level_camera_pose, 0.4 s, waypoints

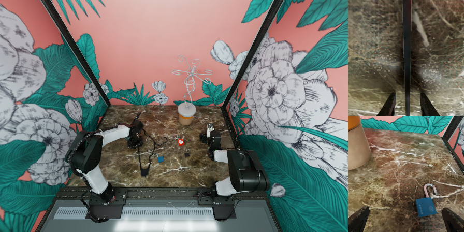R 263 730 436, 11 49 86, 99 -9 -7, 97. L -261 786 351, -1 100 0, 95 1 30, 33. Camera 799, 1 77 64, 100 -1 0
R566683359511549586599491493097 L435697338499600500595501530033

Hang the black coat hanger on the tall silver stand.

L435697337499600500595501531000
